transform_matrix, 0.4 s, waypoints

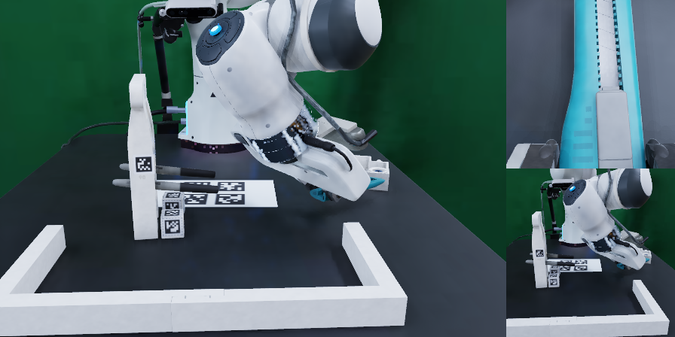R 413 138 43, -34 54 -77, 86 52 -2, 32. Camera 1059 -27 279, -95 9 -30, 10 100 1
matrix: -0.390 0.857 -0.339 0.413 0.666 0.516 0.539 0.138 0.636 -0.016 -0.771 0.043; gripper: 0.032

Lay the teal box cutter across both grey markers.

matrix: -0.515 0.725 -0.458 0.470 0.571 0.688 0.448 0.095 0.640 -0.031 -0.768 0.103; gripper: 0.026
